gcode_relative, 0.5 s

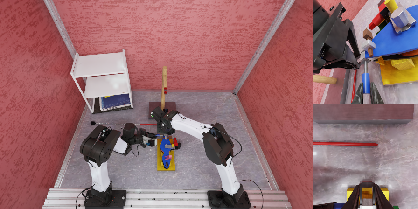R 358 2 63, 32 0 -95, 1 -100 0, 24. L 324 65 59, 35 -88 -33, -69 -1 -72, 11. Camera -116 57 901, 63 0 -77, 1 -100 1

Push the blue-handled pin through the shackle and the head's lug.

T1 G91 G1 X-0.4 Y-0.1 Z0.0 A0.0 B0.0 C0.0 S22.7
T2 G91 G1 X-0.5 Y-8.4 Z0.0 A-0.5 B-0.6 C-0.1 S0.4
